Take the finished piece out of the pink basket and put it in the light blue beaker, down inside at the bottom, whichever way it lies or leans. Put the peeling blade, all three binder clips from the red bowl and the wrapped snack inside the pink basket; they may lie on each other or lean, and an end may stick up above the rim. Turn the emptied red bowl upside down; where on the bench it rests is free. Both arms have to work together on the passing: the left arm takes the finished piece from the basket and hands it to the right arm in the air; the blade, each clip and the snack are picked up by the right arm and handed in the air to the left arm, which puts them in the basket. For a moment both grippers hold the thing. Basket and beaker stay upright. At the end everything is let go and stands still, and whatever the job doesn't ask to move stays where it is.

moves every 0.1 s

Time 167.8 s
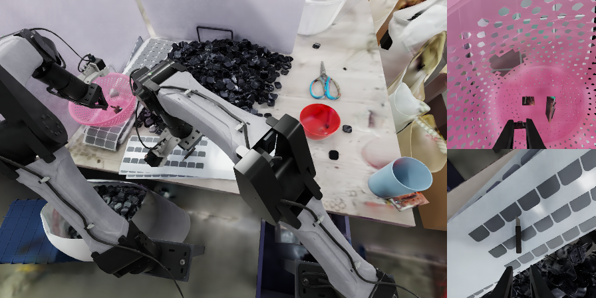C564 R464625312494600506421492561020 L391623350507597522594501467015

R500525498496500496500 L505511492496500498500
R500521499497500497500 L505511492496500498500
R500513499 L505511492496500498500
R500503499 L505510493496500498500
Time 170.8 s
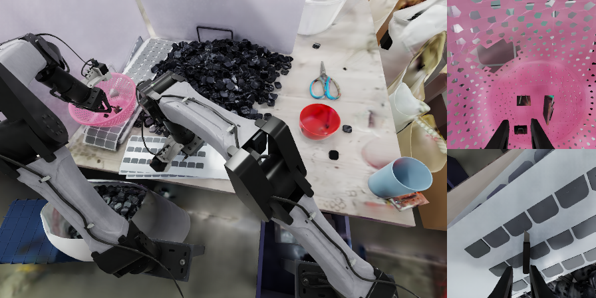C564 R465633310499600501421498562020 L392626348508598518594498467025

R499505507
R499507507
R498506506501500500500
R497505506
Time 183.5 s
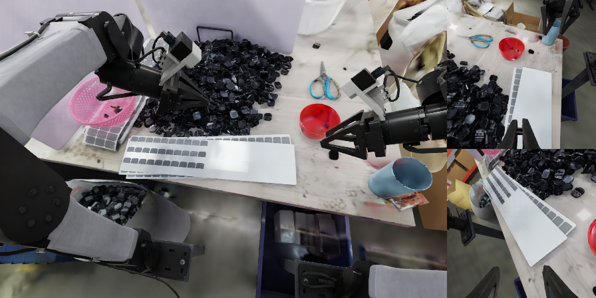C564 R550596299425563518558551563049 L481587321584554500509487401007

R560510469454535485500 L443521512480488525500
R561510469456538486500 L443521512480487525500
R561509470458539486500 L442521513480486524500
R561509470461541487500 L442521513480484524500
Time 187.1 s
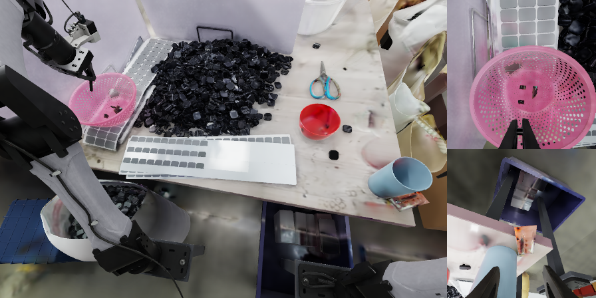C564 R621621279472596496526504404049 L397597354496597522595511470007

L502498500
L502498500
R498499500 L502499500
R498499500 L502499500
R498499500
R498499500
R498499499
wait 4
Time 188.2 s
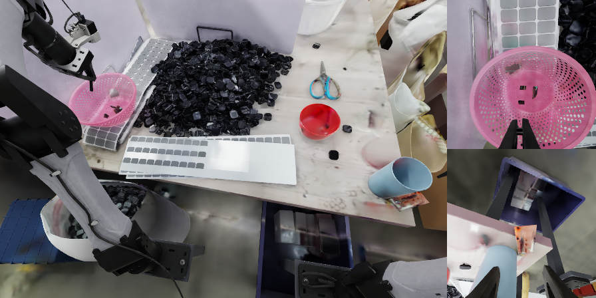C564 R621620279472596496526504404049 L397598354496597522595511470007

L500498499
L500497499
L500497499
R502506502502500498500 L500508500498500499500
R505512504503499496500 L500520501496500498500
R500520502502498497500 L501539499491500496500
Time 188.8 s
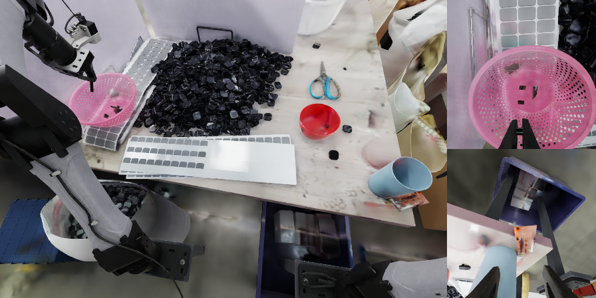C564 R621622278472596496526504404049 L398599354496598521595511469007

R496525500502498497500 L502557498486500495500
R493524498500498500500 L502563500486500494500
R493521498499498501500 L501566501486500494500
R496517501499498501500 L500558502489500495500
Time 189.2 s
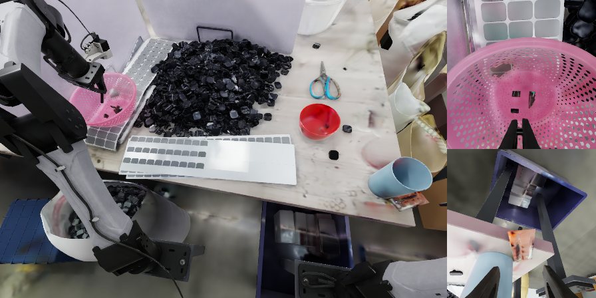C564 R618627276469595494526503404049 L398612353500599511595503469007

R494519500498497503500 L499548504492500497500
R494520501498497503500 L500539501494500498500
R494520500498498504500 L502534498494500498500
R495517500499498503500 L503529495494500497500
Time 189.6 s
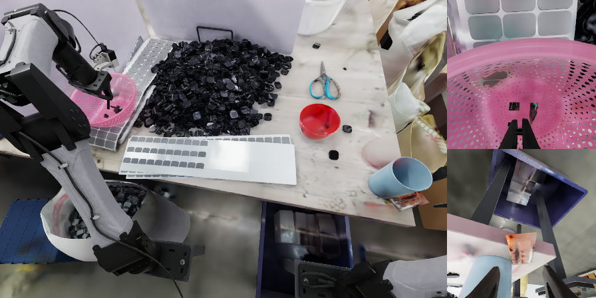C564 R617630276466594492527501404049 L397619354502600508595501469007

R496515501 L503521495494500498500
R496513501 L503517496495500498500
R497512501 L502517496495500498500
R498512501 L503517496495500498500
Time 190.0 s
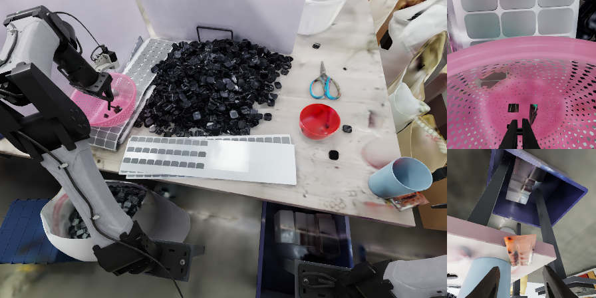C564 R616631276465593491527501404049 L397620354502600508595501469007

R498511502 L503517496495500498500
R498511502 L503517496495500498500
R498511501 L503517496495500498500
R498509501 L503516496495500498500
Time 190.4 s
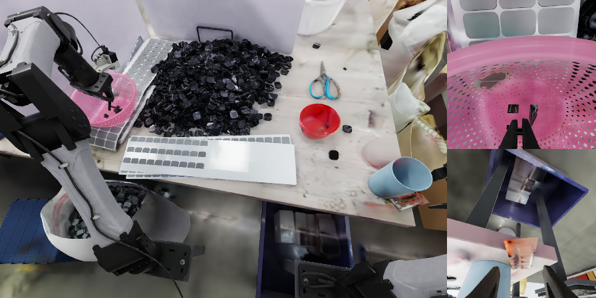C564 R616632276465593491528501404049 L397621353502600507595500469007

R500506501 L502515497496500498500
R501502501 L502509498
L501502499
hold
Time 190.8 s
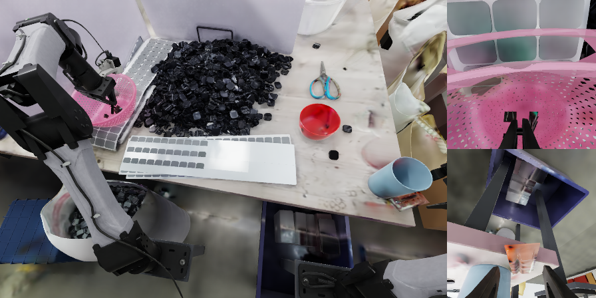C564 R616633276466594491529501404049 L398624353503600504595498469007

L501498499
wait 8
L501498500
L500498500
L501498500
L500498501
L500498501
R499501500 L500497500500500500512
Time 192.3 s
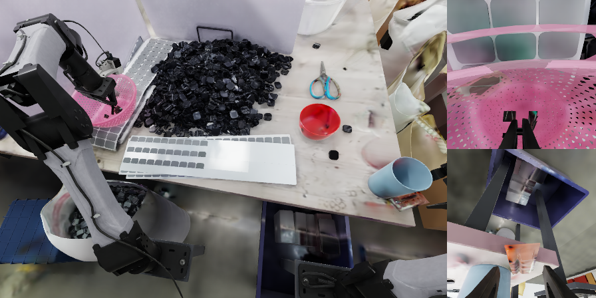C564 R616633276466594491529501404049 L398624353503600504595498469009

R498502500499500501500 L500497501500500500512
R497504499498500502500 L500498501500500500508
R497506499498499502500 L500497501
R496507499498499503500 L500498501
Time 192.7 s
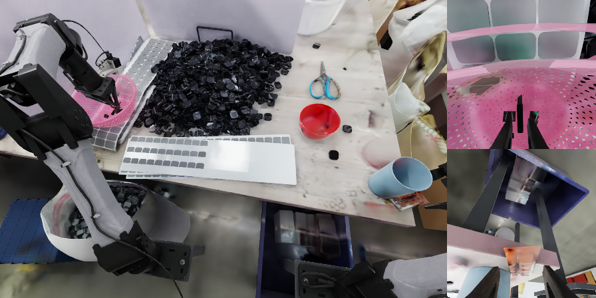C564 R616635276464593490529501404049 L398624353503600504595498469018

R496506499498500503500 L500498501
R496505499498500502500
R497505499498499502500
R497504499 L500502499
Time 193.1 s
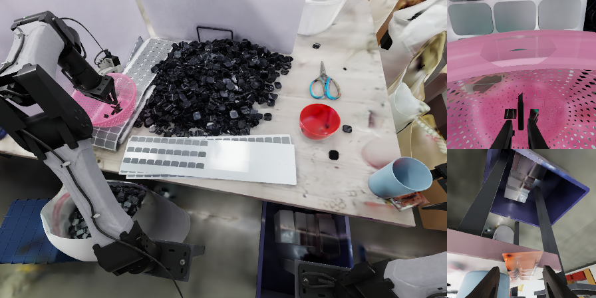C564 R615636276463592489529500404049 L398623353503600504595498469018

R497505499498500502500 L501503500
R498505500 L500503500
R499505500 L500503500
R499504500499500502500 L500503500
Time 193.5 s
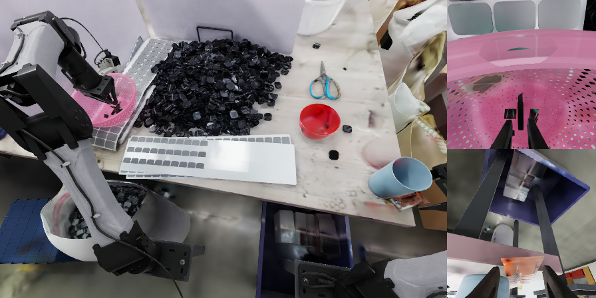C564 R614637276462592488529500404049 L398623353503600504595498469018

R500500500500500500500 L500500500
hold
R500499500
R500498500
R501497500 L500502499
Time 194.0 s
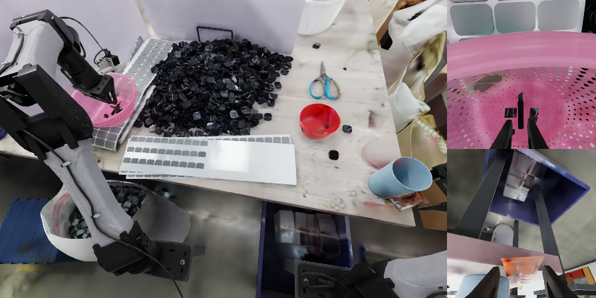C564 R614637276462592488529500404049 L398622353503600504595498469018

R501497500 L500502500
R501497500
R501497500
R501497500
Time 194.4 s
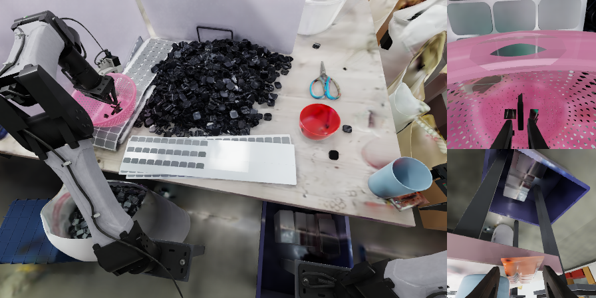C564 R614637276462592488529500404049 L398623353503600504595498469018

R501497500
R501497500500500500480
R501496500500500500480
R501496500500500500489
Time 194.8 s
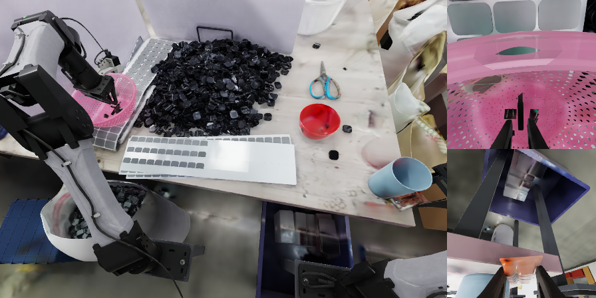C564 R614637276461591488530500404034 L398623353503600504595498469018

R501496500500500500495
R500497500
R500498500
R500499500500500500506
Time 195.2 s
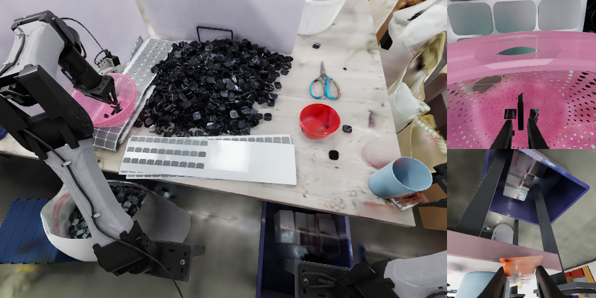C564 R614637276461591488530500404034 L398623353503600504595498469018

hold
hold
R501498500 L500489499505500502534
R502497499501501499500 L501478499510500504534
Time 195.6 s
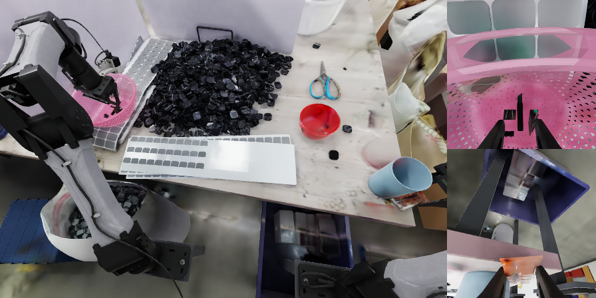C564 R614636276461591488530500404034 L398625352504600502595497469043

R503494499501501498500 L501457499519500507517
R504492499502501497500 L499428507531500512500
R506488499503502496500 L505415508534503511500
R508483498504502494500 L511414510535507510500
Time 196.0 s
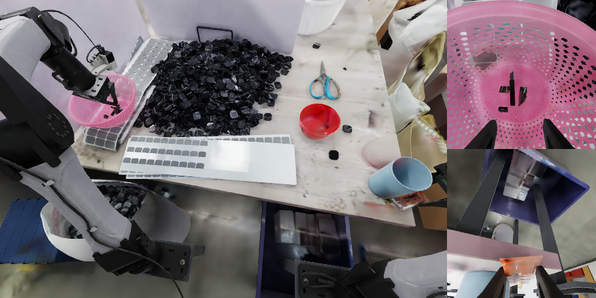C564 R615636276462592488529500404034 L401611347498598517595508469052

R512474496506504491500 L527437504524515502500
R515468495507504489500 L542462494512522495500
R514454494510504486500 L553479487503528489500
R512443494512502484500 L561488477498531485500
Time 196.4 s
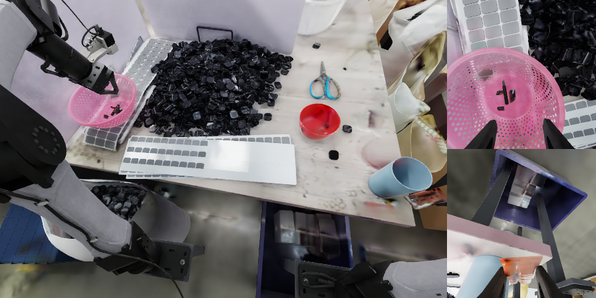C564 R619626275471596496526504404034 L411601347505596527588508454052

R510432495514501481500 L565487469497532483500
R509426496515500480500 L566484466498532481500
R508424504519496479500 L567481463500532479500
R508423512523493479500 L567479463501532478500
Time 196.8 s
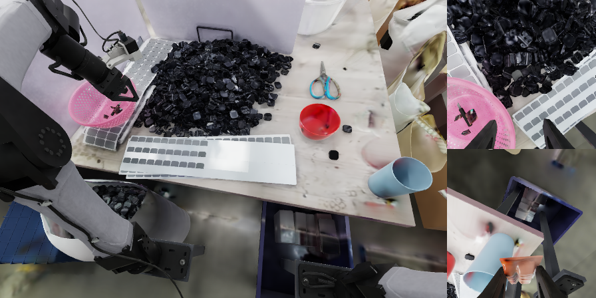C564 R621603274491599511529513405034 L429602340528595515571490431052

R492438536529480485500 L567479462503531477500
R478452557533468490500 L568480462505531475500
R467468573534460493500 L568480462506530474500
R461474582536456493500 L567478463508529472500
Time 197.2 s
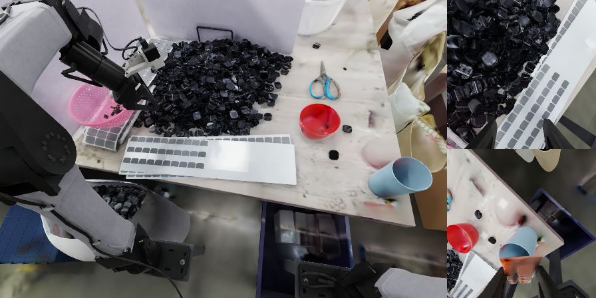C564 R613591286489594532555533423034 L448602332550586503545476414052

R459474582539457490500 L567477464510527471500
R459475579541458489500 L566476463511526470500
R450477568541457491500 L566475463513524468500
R444477560541456492500 L565474465514522467500
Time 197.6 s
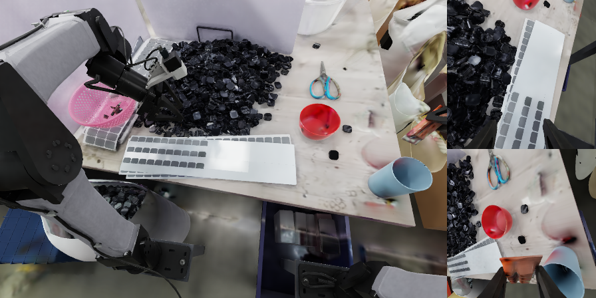C564 R596588305472582550580549464034 L467601322569571490515472405052

R438476551542456493500 L564474466515520466500
R434474545545457494500 L563474470517518465500
R432473540548458495500 L562474473520515464500
R430473537550459495500 L561474475522513462500
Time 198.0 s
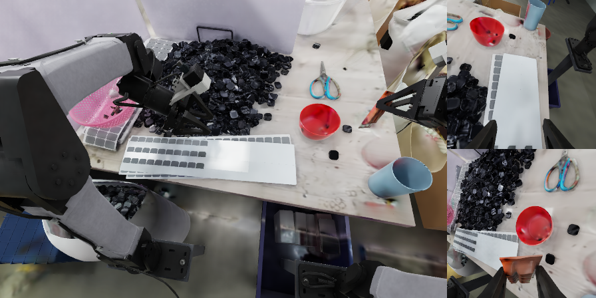C564 R574587315449566555584553515034 L486601312583551479489477403052

R428476525550459496500 L553476481520509468500
R426479513550457497500 L546478488518505474500
R428481498549457500500 L536481495515501481500
R430482488549457502500 L530483498511499485500
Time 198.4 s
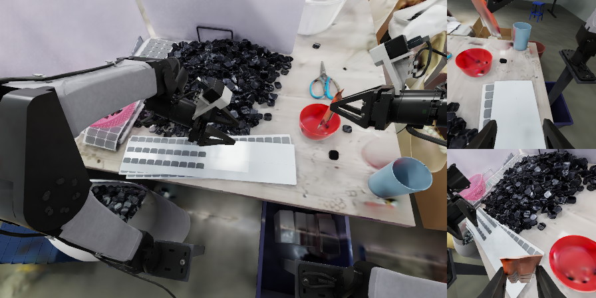C564 R554588316428550549570544557034 L499601307589539476479489403052

R433482485551460506500 L523484501508498488500
R435482485553463510500 L519485501507498490500
R435487482546469515500 L512484501506499491500
R435491478539472518500 L507481500506500492500
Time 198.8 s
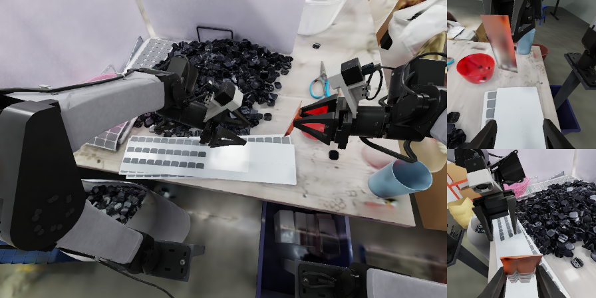C564 R530591308408526530535521591034 L506602308591537479480492402052

R444488487532482514500 L503480499506500492500
R454479500528491510500 L502481497506500492500
R464478504524494507500 L501481496506501492500
R466483499518494505500 L501481495506501492500
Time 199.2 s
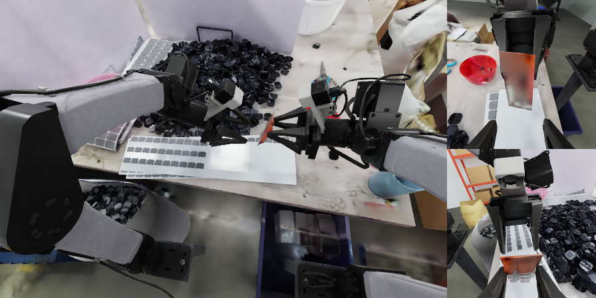C564 R517593305404515522523511597034 L506601308592535480481494402052

R475485497515495503500 L501483496505501493500
R489485500512498502500 L500490497503501495500
R498486503511501502500 L500496498
R500489502509501501500
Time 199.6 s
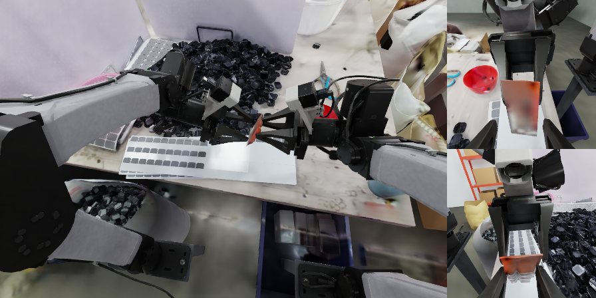C564 R512592305403512519520507598034 L506597307593531481480499402052

R500491501508501501500 L499502500
R501492500508500501500 L499502500
R500492500508500501500 L499502501
R500491500508500501500 L499502501
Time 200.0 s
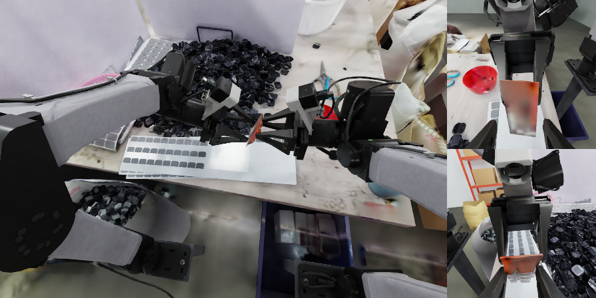C564 R512592305403511520521506598034 L506597307593531480480499402052

R500491500507500501500 L499502501
R500491501506500500500
R500495501504499500500
R500498501
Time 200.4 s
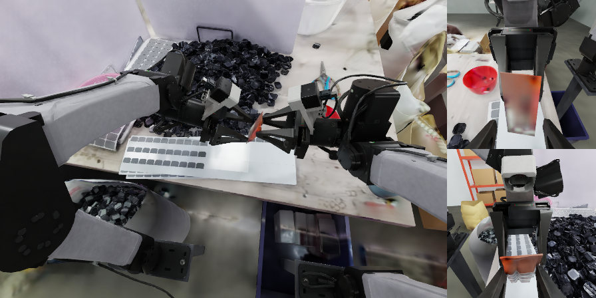C564 R512590304403510521521502598034 L506597307593531480480499402052

hold
hold
L504503499
L507504499
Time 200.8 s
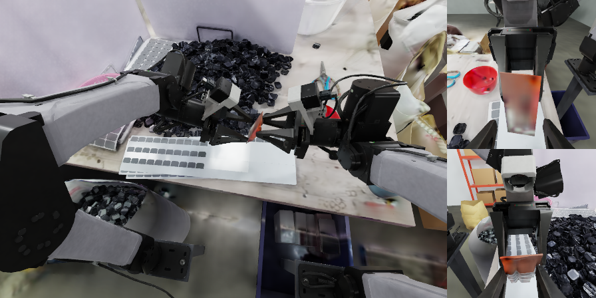C564 R512590304403510521521501598034 L507597307593530481480499402052

L510506498
L512505498499499502500
L510503499
L506500502
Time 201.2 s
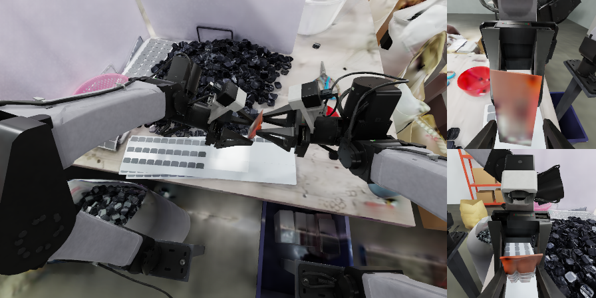C564 R512589305403509520520499598034 L509599306593530479479498402052

R500503499 L502499503
R500503499 L501500502
R500503499
R500502500
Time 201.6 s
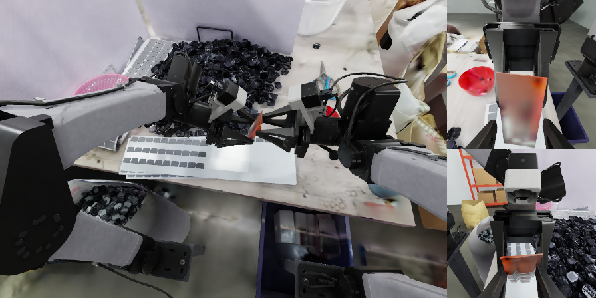C564 R512589305402510520520500598034 L509599306593530480480497402052

hold
L501499500501500501479
L501499500501500501479
L500500500500500500488
